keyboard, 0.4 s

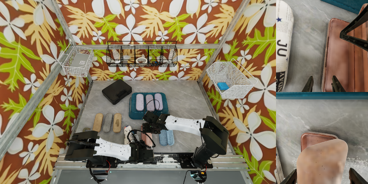R 68 817 307, -27 95 14, 96 27 7, 80. L 4 818 230, 14 75 65, 95 -28 12, 28. Camera 864, -1 77 64, 100 1 0

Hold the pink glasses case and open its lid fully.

R> x1 L> r1 x1
